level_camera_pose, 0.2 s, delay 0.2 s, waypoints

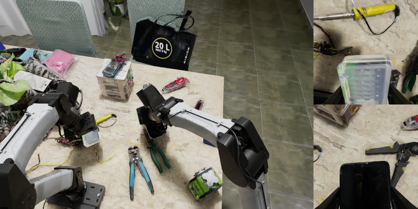R -28 677 461, -21 81 54, 95 4 31, 75. L -261 660 357, 19 97 14, 90 -23 37, 63. Camera 778, 0 80 60, 100 0 0
R493669365479581554595504531075 L435665339519597514590477537063

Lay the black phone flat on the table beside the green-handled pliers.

R485675368487584553597500523035 L435665339518597514590478537023
